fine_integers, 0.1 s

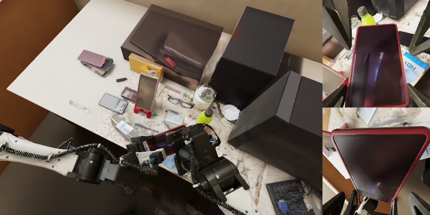R 199 -24 196, 18 54 -82, -60 -60 -53, 94. L 169 34 177, 73 -42 -53, -66 -65 -38, 86. Camera 84 -32 794, 36 17 -92, 42 -91 0
19912,-2435,19551,-23775,8813,274,9397,16870,3373,17701,23993,-12951,15021,8638

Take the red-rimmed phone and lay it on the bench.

19730,-2160,19273,-23603,8712,159,9400,16794,3463,17312,24077,-13138,14937,4514
